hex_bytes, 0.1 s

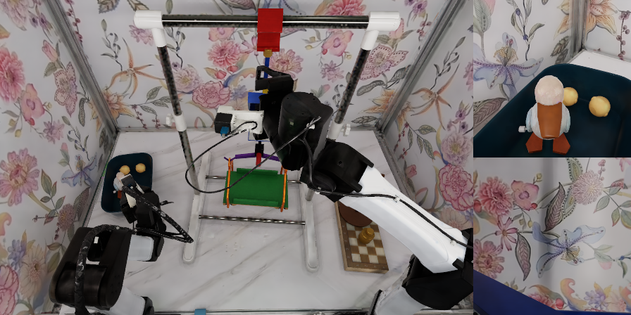R 50 370 483, -26 1 96, -1 -100 1, 93. L -331 756 485, -59 19 79, 80 1 60, 47. Camera 887, 0 77 64, 100 0 0

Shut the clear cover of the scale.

81A7C17CF80B8047F421F8008008008027FE7F683A
